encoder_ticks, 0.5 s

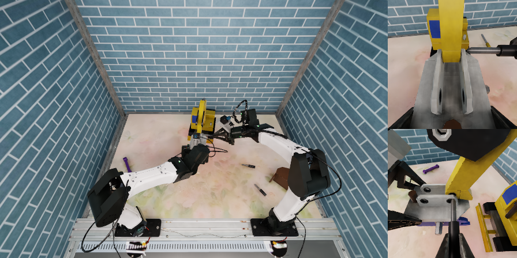R joints 16 99 74 -22 -54 -40, 374 -55 220, 16 89 -43, 98 -18 -1, 13. L joints -53 86 54 -8 -35 -27, 320 40 182, 84 -16 -51, -17 -98 3, 82. Camera -130 62 874, 64 -1 -77, 0 -100 1
2234,3172,2895,1797,1430,1587,13,1444,3023,2667,1959,1645,1742,82

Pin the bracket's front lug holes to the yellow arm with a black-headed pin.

2234,3172,2895,1797,1430,1587,0,1451,3029,2710,1902,1645,1745,70
